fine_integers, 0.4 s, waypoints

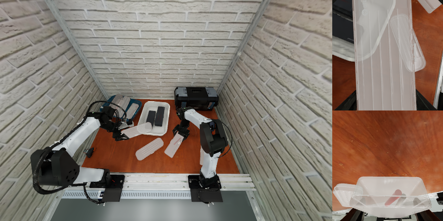R 270 -159 73, -33 21 -92, -57 -82 2, 68. L 264 207 158, 6 -52 -85, -96 -27 10, 79. Camera -47 -57 800, 63 0 -78, 0 -100 1
27042,-15943,7299,-28449,8863,5931,6806,26396,20708,15757,21713,-15933,5176,7886

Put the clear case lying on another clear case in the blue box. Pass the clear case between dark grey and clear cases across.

24881,-5592,14193,-25829,13733,4546,4462,38614,28227,16470,25531,-11280,8185,5250
